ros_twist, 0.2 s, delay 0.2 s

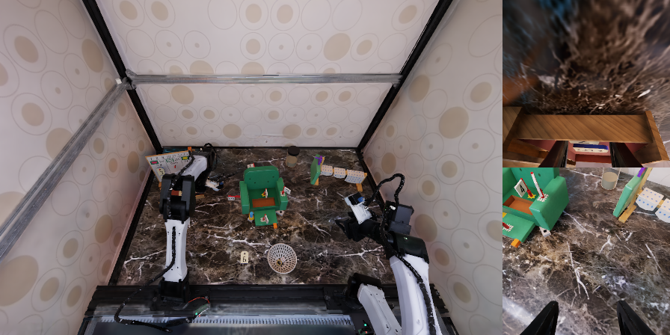R 222 -281 177, 66 34 -67, 47 -88 1, 55. L 451 326 21, 1 41 -91, -99 -9 -5, 41. Camera -123 63 884, 64 -1 -77, -1 -100 1

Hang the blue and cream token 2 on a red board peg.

right_twist: {linear: {x: 0.000, y: 0.000, z: 0.000}, angular: {x: 0.00, y: 0.00, z: 0.00}}
right_gripper: {position: 0.055}
left_twist: {linear: {x: 0.002, y: -0.001, z: 0.003}, angular: {x: 0.00, y: 0.00, z: 0.00}}
left_gripper: {position: 0.042}
